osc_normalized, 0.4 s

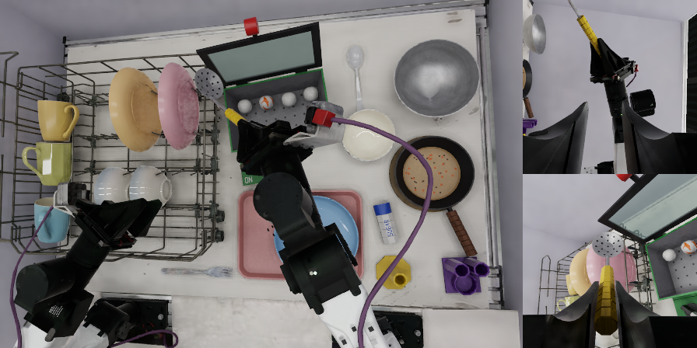R 411 -85 342, 91 31 -28, -2 -63 -77, 16. L 286 97 343, 80 -60 4, 5 13 99, 33. Camera 288 -206 876, 8 19 -98, 0 -98 -19

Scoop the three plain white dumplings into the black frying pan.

[-0.038, 0.017, 0.046, -0.418, -0.039, 0.052, 1.00, -0.066, 0.064, 0.058, -0.025, -0.044, 0.017, 0.26]
